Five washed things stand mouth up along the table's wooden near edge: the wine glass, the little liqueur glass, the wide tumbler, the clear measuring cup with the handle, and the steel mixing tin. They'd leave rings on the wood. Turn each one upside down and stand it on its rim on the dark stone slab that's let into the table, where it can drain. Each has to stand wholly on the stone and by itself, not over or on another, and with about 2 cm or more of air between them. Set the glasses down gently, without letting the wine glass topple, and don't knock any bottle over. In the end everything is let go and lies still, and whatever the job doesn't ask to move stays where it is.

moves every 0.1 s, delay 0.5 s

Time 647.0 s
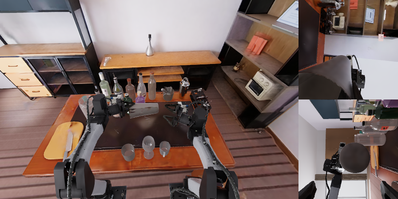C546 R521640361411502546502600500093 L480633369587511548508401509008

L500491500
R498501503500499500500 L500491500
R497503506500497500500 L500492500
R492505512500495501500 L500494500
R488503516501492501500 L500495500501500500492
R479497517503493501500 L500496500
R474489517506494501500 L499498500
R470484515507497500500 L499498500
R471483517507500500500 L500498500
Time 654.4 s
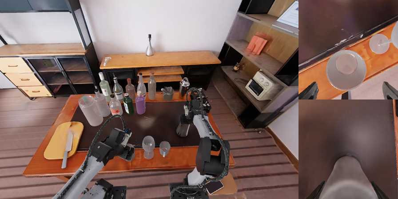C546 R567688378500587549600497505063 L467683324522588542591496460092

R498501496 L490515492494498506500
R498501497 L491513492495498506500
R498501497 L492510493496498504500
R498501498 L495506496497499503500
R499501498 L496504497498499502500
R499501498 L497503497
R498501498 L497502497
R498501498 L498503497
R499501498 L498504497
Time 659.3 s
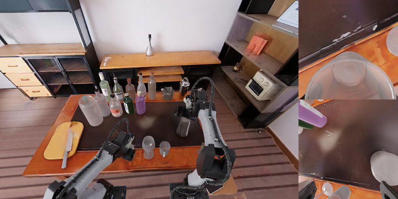C546 R550662372459579546590543506093 L467702326515593533593499462080

R486483501502501516500 L510454504503500488490
R485482501502501517500 L510453503501500486490
R483482500502501519500 L509441507502499484490
R487483501502501516500 L510446510504499485490
R486482502503501516500 L512448508503500485490
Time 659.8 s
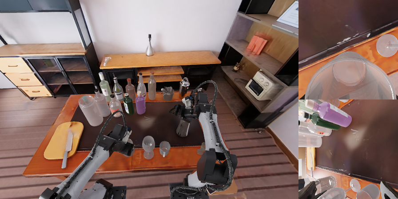C546 R540658368438565544574568503093 L466686329520592534594491467080

R484481502503501516500 L512449504501501484490
R482481500502500518500 L511443506501500483490
R485481502503500515500 L511448506504500484490
R484480502503500516500 L513448505504500483490
R483479502503500518500 L513448504502500482490
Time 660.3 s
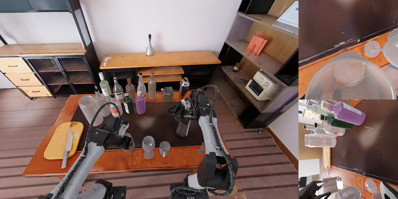C546 R535654366428554545560580500093 L467672329529590533593481470080

R480478500503500520500 L513442506501499480490
R478474500503500522500 L517443513502499476490
R476470500504500524500 L521449515502498472490
R478468501504501524500 L525464519500498469490
R480466502505501523500 L528472524500497466490
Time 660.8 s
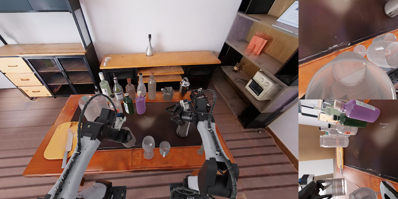C546 R529652364421542545546589499093 L468659331538587532592469474080

R485466504506501519500 L530474529502497464490
R488467504507501517500 L531474534504497463490
R492471504507502512500 L530473536505497463490
R495475503506502509500 L530470538506497463490
R499479504506502506500 L529467538507496462490
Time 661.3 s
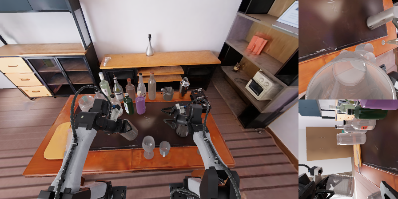C546 R519649361413519545519598494093 L471648337556577531583446486080

R501483505506503503500 L528465538508497462490
R502488505505503502500 L527462537508497462490
R502490505504503501500 L527458536510498463490
R502491505504503501500 L522455526512501471490
R502492505504503501500 L521453522513502474490
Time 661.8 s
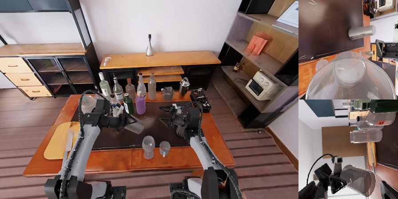C546 R514643360410506544504600496093 L478650348574557535561421500080

R502492505504503501500 L520452519514503476490
R502492505504503501500 L519456516514504477490
R502492505504503500500 L515460512514504481490
R502492505504503500500 L513460509514504484490
R502492505504503500500 L512458506515504486490
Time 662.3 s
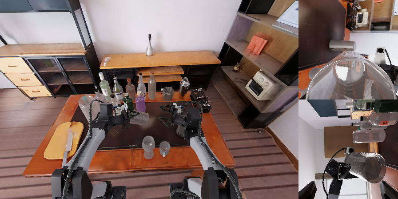C546 R514642360410504544503600496093 L484652360582534545532406512080

R502493505504503500500 L512459505516504487490
R502493506504503500500 L511462505515504488490
R502493506504503500500 L509465505514504489490
R502493506504503500500 L508464504515503490490
R502493506504503500500 L507465502515503492490
